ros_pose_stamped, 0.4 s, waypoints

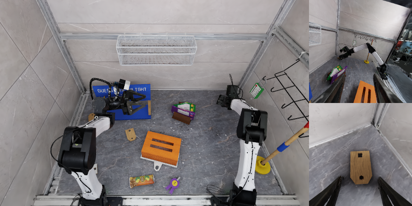R 608 -441 26, 61 -30 -73, -44 -90 0, 76. L 364 112 327, 4 -99 11, -98 -1 22, 60. Camera -121 65 891, 64 -1 -77, -1 -100 1
right_pose: {position: {x: 0.6078, y: -0.4412, z: 0.0257}, orientation: {x: 0.908, y: -0.209, z: 0.355, w: 0.083}}
right_gripper: {position: 0.0763}
left_pose: {position: {x: 0.3640, y: 0.1116, z: 0.3268}, orientation: {x: 0.528, y: -0.407, z: 0.476, w: 0.573}}
left_gripper: {position: 0.0602}

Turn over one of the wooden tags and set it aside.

right_pose: {position: {x: 0.6149, y: -0.4465, z: 0.0135}, orientation: {x: 0.908, y: -0.208, z: 0.354, w: 0.083}}
right_gripper: {position: 0.0771}
left_pose: {position: {x: 0.3641, y: 0.1115, z: 0.3271}, orientation: {x: 0.528, y: -0.408, z: 0.477, w: 0.573}}
left_gripper: {position: 0.0605}
